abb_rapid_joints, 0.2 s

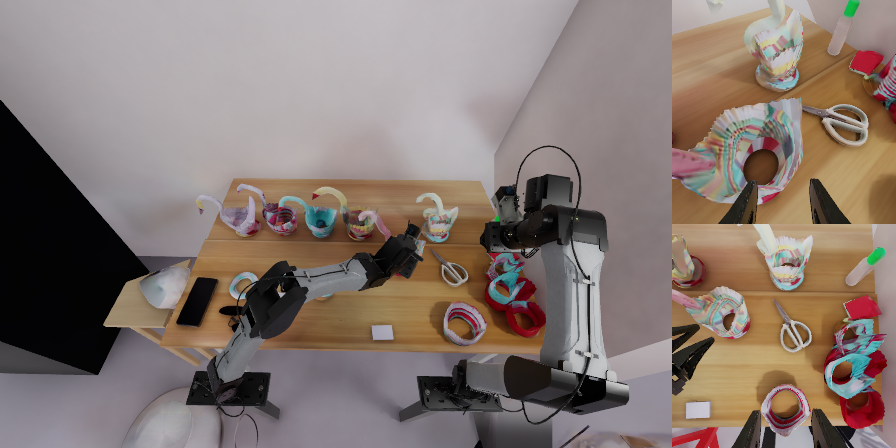R joints -12 78 100 -83 -5 -11, 283 -352 330, 50 -1 -87, 0 -100 1, 36. L joints -59 126 98 -6 -14 -15, 354 -198 151, 62 -57 -54, -63 -77 9, 37. Camera -120 24 881, 63 1 -78, 2 -100 1
T_ROB_R: MoveAbsJ [-11.9,77.7,100.2,-82.9,-5.3,-10.6], vmax, fine, tool0;
T_ROB_R: g_MoveTo 36.0;
T_ROB_L: MoveAbsJ [-58.8,126.3,98.3,-5.7,-13.6,-14.7], vmax, fine, tool0;
T_ROB_L: g_MoveTo 37.4;

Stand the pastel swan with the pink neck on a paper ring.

T_ROB_R: MoveAbsJ [-11.8,77.6,100.4,-83.0,-6.8,-12.0], vmax, fine, tool0;
T_ROB_R: g_MoveTo 37.0;
T_ROB_L: MoveAbsJ [-59.1,132.2,105.0,-3.4,-13.9,-13.0], vmax, fine, tool0;
T_ROB_L: g_MoveTo 36.7;
